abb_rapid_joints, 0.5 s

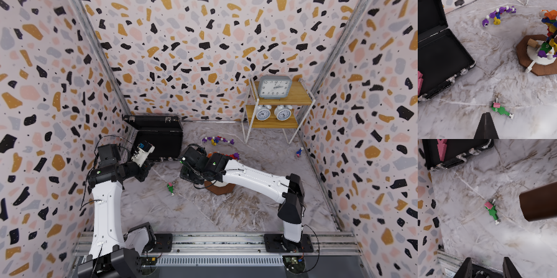R joints 64 112 107 -50 5 75, 226 145 199, 32 46 -83, -12 -85 -52, 29. L joints 21 59 60 -59 39 46, 257 290 239, 62 -45 -64, -59 -80 0, 0. Camera -129 62 879, 64 -2 -77, 0 -100 2
T_ROB_R: MoveAbsJ [64.3,111.8,106.5,-50.3,4.6,75.2], vmax, fine, tool0;
T_ROB_R: g_MoveTo 29.0;
T_ROB_L: MoveAbsJ [20.5,58.8,60.1,-58.6,38.9,45.5], vmax, fine, tool0;
T_ROB_L: g_MoveTo 0.0;

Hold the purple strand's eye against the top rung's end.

T_ROB_R: MoveAbsJ [59.5,111.1,109.8,-46.4,-1.8,75.9], vmax, fine, tool0;
T_ROB_R: g_MoveTo 29.9;
